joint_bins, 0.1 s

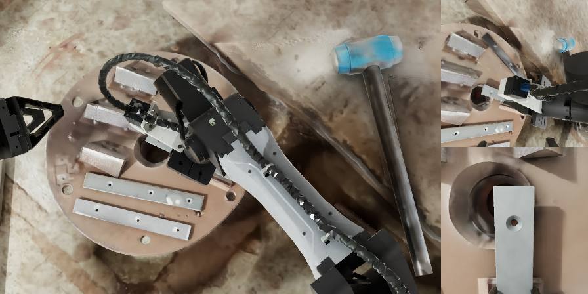R joints 37 114 95 -58 -7 -28, 338 46 103, 12 24 -96, 91 -42 1, 22. L joints 19 87 95 -76 48 2, 334 215 299, 48 -62 -63, -7 -74 67, 39. Camera 87 0 1049, 27 0 -96, 0 -100 0

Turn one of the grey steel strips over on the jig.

128 128 128 128 128 128 101 128 128 127 128 129 128 106
